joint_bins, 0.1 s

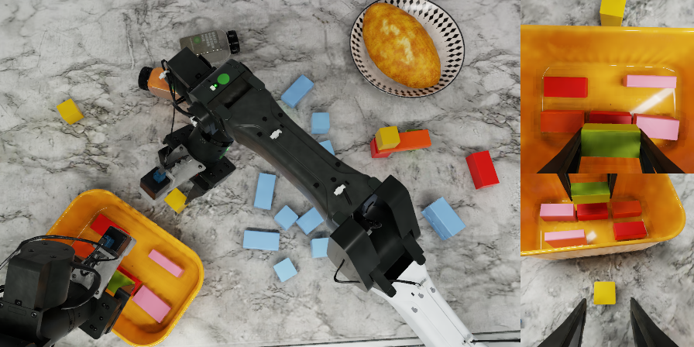R joints 41 153 144 -78 -43 -93, 315 121 57, -42 54 -73, 73 68 8, 47. L joints -18 50 27 -44 7 17, 177 224 52, 33 -24 -91, -59 -80 -1, 58. Camera 152 -3 749, 25 -1 -97, -6 -100 0

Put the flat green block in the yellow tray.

128 127 127 129 128 128 132 128 127 128 128 128 128 50
